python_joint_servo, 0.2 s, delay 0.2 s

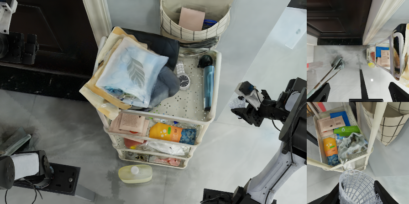R joints -19 119 53 -24 -48 -85, 329 -268 189, 24 70 -67, 92 -38 -7, 50. L joints 13 76 98 -85 6 12, 268 336 530, 46 1 -89, 1 -100 -1, 95. Camera -78 -53 1299, 32 5 -95, 16 -99 0
right.servo_j([-0.332, 2.075, 0.928, -0.421, -0.832, -1.477])
right.gripper.move(0.050)
left.servo_j([0.231, 1.325, 1.707, -1.484, 0.100, 0.202])
left.gripper.move(0.095)

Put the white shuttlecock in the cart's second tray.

right.servo_j([-0.210, 2.278, 0.848, 0.047, -0.900, -1.222])
right.gripper.move(0.048)
